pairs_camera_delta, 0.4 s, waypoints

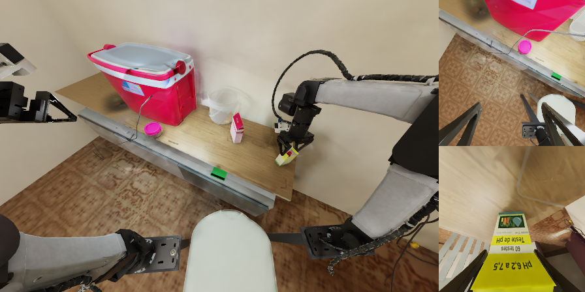R 296 21 516, 5 78 62, 96 -21 18, 69. L -402 -66 289, -5 12 99, 100 -3 5, 93. Camera 511, 3 -58 -81

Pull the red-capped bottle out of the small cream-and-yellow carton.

R: position x=+1 y=-5 z=-24 rotation rx=+11.7 ry=-2.8 rz=+2.1 grip=+1 | L: position x=+0 y=+0 z=+0
